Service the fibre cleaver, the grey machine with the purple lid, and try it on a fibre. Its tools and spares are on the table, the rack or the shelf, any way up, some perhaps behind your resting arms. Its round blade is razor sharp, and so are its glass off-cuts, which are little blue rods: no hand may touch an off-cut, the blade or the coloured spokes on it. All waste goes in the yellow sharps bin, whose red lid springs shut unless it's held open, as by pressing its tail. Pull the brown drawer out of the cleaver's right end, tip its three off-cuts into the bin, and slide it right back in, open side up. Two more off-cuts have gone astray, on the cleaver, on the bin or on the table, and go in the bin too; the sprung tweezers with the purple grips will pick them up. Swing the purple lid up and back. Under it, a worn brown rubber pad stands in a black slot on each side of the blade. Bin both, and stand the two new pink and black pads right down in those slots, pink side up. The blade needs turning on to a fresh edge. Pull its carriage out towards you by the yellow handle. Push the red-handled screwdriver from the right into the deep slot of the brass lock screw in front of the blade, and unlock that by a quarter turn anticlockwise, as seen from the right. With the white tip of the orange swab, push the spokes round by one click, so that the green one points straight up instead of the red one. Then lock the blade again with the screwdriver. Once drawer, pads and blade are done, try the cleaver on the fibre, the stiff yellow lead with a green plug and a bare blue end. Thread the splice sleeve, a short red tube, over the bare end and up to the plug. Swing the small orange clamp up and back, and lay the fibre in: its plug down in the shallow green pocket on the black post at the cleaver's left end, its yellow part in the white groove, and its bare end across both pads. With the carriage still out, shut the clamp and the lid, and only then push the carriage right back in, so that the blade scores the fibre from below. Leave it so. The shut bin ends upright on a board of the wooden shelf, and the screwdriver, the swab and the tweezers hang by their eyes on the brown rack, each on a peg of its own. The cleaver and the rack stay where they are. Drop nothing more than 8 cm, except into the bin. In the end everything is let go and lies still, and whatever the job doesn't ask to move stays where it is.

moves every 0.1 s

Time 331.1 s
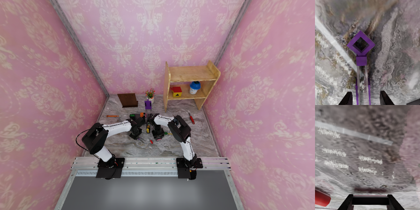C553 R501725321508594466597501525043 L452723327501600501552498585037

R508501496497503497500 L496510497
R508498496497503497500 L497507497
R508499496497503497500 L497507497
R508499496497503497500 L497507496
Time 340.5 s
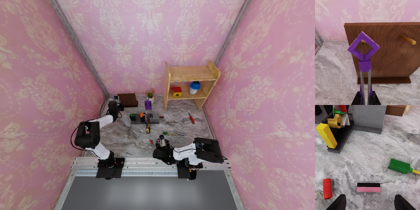C553 R504714316480553582597500524064 L406689400494542590600500507013

R489511510501498502500 L499503505
R489512509501498503500 L499504505
R489513507500497503500 L498505505
R488510505499497504500 L498505504
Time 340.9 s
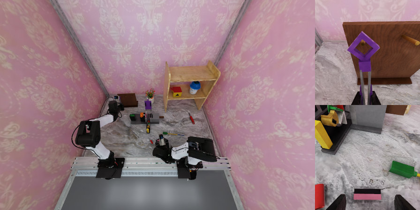C553 R504718320481551584597498523064 L405691402494543590600500507013

R490512506498498503500 L498503505
R491510504498498503500 L498502505
R493509502498498502500 L499501503
R495509500498498502500 L499500502
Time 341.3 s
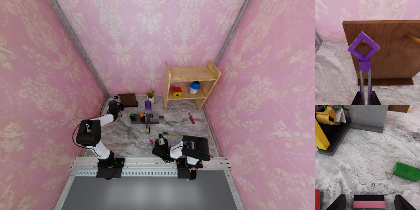C553 R503721322482551584597498522064 L405691403493543590600500507013

R497511500498498501500
R499512500497498500500
R499511500497498500500
R497507499497498500500
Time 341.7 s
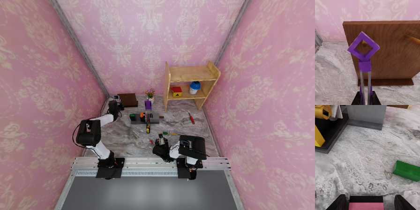C553 R503723323483552584597497522064 L405691403494543590600500507013

R496505498498498501500
R496504497497499502500
R496504497497499503500
R497504497497499503500
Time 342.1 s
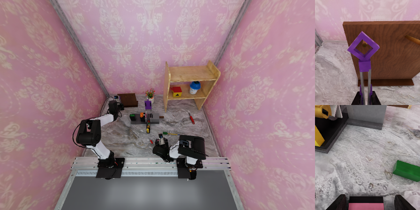C553 R503724323483552584597497522064 L405691403494543590600500507013

R497504497497499503500
R497504498498499502500
R498503498
R499502499
